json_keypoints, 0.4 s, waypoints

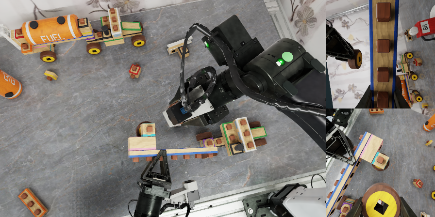R 282 -61 257, -4 66 -75, 94 28 19, 51. L 203 5 180, 90 -44 1, 12 22 -97, 31. Camera 162 7 759, 26 -6 -96, -22 -98 0
{"right": {"points": [286.7, -139.6, 347.2, 248.3, -70.9, 250.0, 314.9, -50.9, 263.6]}, "left": {"points": [95.0, 57.3, 177.9, 205.9, 10.0, 155.0, 199.6, -1.0, 204.4]}}

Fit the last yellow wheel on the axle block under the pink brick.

{"right": {"points": [289.8, -115.1, 344.0, 262.9, -41.3, 252.0, 290.9, -31.0, 257.1]}, "left": {"points": [96.2, 55.8, 172.0, 205.1, 5.1, 162.8, 202.8, 0.6, 182.1]}}
